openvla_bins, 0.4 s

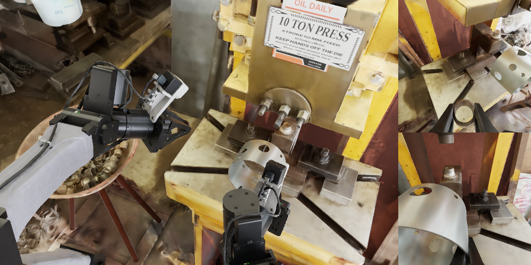R 155 109 708, 50 -47 72, 86 38 -35, 4. L -37 -14 727, 76 1 65, 51 61 -61, 26. Camera 757, 0 -66 -76

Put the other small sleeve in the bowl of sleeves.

151 149 114 91 114 152 0 58 139 190 98 55 72 41
